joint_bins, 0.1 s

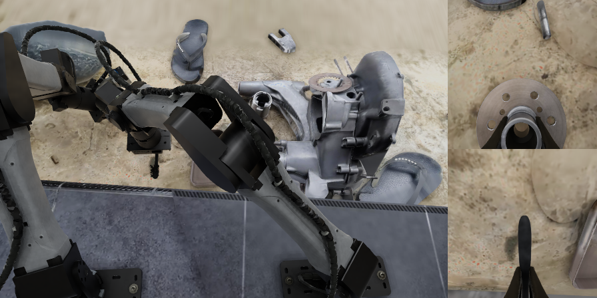R joints 50 151 112 -49 5 50, 329 136 73, 10 -2 -99, 0 -100 2, 10. L joints 14 144 85 -16 34 70, 477 249 60, 34 -49 -80, -86 -51 -6, 30. Camera 5 -4 775, 41 -5 -91, -5 -100 3

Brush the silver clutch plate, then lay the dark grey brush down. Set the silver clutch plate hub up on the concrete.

131 133 132 129 130 131 0 128 131 129 129 129 128 0
